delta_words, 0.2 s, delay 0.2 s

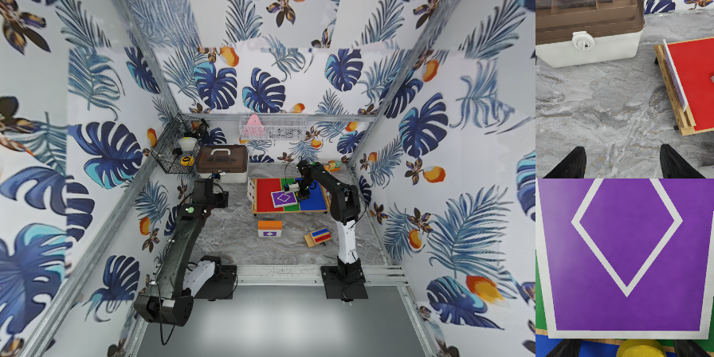R 185 815 524, -25 97 -6, -18 2 98, 73. L -215 629 408, 7 69 73, 100 1 -10, 59. Camera 899, 1 78 63, 100 -1 0

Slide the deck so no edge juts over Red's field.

R left 46 up 4 near 10 tipaway 1 cw 6 open 1 L right 0 open 1
